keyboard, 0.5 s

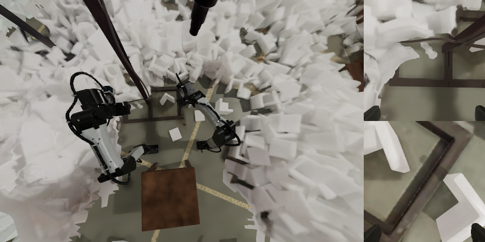R 43 748 307, -24 91 33, 79 -1 62, 93. L -330 578 184, -3 89 46, 99 -2 11, 94. Camera 894, 4 98 18, 100 -4 0

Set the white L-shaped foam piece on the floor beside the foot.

R> a73 f6 w45 k4 q12 l5
